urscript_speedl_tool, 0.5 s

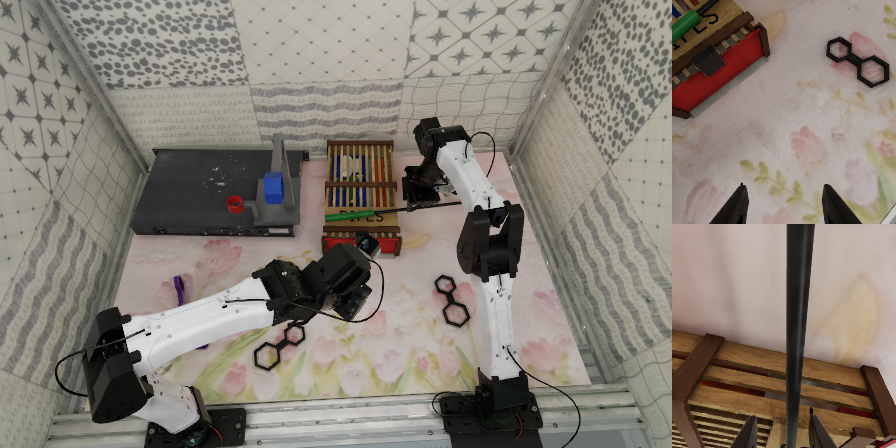R 173 832 633, -24 97 7, 16 11 -98, 33. L 25 737 352, 41 79 46, 74 0 -67, 46. Camera 928, -2 82 57, 100 2 0

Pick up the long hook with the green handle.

speedl(in_tool([0.004, 0.004, 0.016, 0.00, 0.00, 0.00]), a=5) # right
rq_move(165) # right
speedl(in_tool([0.000, 0.000, 0.000, 0.00, 0.00, 0.00]), a=5) # left
rq_move(127) # left
